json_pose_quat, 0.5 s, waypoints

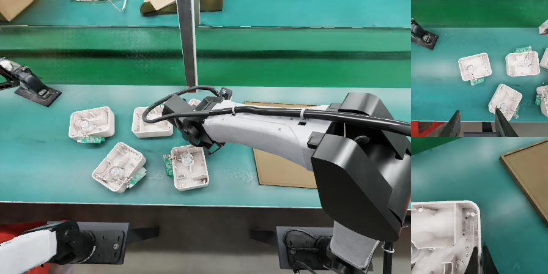R 339 -37 43, 55 -28 -79, -43 -90 2, 4. L 273 357 311, 49 1 -87, 1 -100 -1, 36. Camera 56 -7 552, 43 2 -90, 2 -100 -1
{"right": {"position": [0.339, -0.037, 0.043], "rotation": [0.080, 0.923, -0.205, 0.316], "gripper": 0.004}, "left": {"position": [0.273, 0.357, 0.311], "rotation": [0.006, -0.968, -0.005, -0.251], "gripper": 0.036}}

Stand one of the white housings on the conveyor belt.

{"right": {"position": [0.372, -0.085, 0.091], "rotation": [0.070, 0.928, -0.182, 0.319], "gripper": 0.000}, "left": {"gripper": 0.035}}
